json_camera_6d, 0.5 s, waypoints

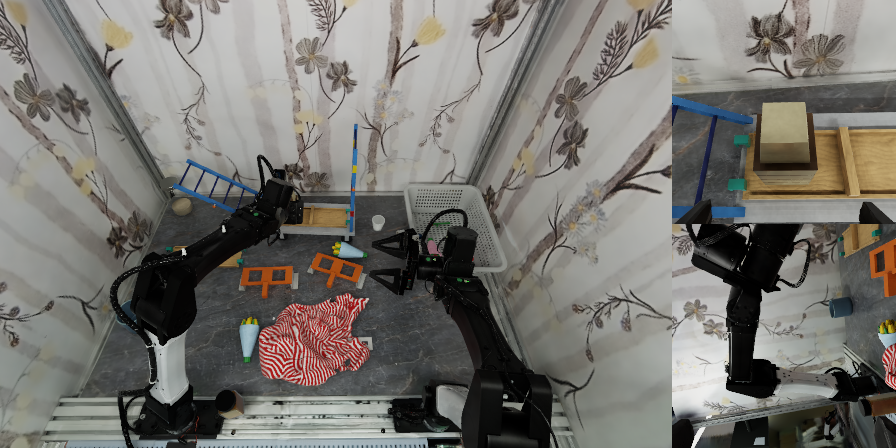R 94 85 728, -98 -12 16, 1 76 65, 94. L -155 -54 956, 4 -24 97, 100 6 -3, 81. Camera 891, 0 -63 -77
{"right": {"position": [0.094, 0.085, 0.728], "rotation": [0.202, -0.639, 0.742, 0.014, 0.760, 0.650], "gripper": 0.094}, "left": {"position": [-0.155, -0.054, 0.956], "rotation": [0.048, -0.969, -0.244, 0.998, 0.056, -0.026], "gripper": 0.081}}

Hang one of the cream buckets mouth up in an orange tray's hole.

{"right": {"position": [0.095, 0.086, 0.727], "rotation": [0.206, -0.640, 0.741, 0.007, 0.758, 0.653], "gripper": 0.095}, "left": {"position": [-0.153, -0.069, 0.950], "rotation": [0.026, -0.956, -0.294, 0.998, 0.040, -0.041], "gripper": 0.081}}
